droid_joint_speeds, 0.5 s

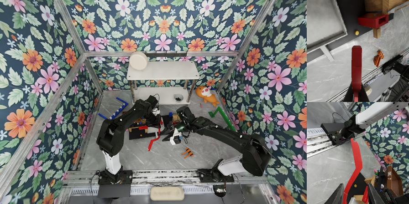R joints 40 83 56 -21 -60 -91, 170 22 217, -30 87 -38, 56 49 67, 37. L joints -31 104 84 -60 31 -24, 275 35 145, -15 -51 -85, -14 -84 52, 8. Camera -125 84 908, 63 -1 -78, -2 -100 0

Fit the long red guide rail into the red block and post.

[-0.04, -0.13, -0.04, -0.16, 0.31, 0.49, 0.60, -0.05, -0.25, 0.00, -0.14, -0.23, 0.57, 1.00]
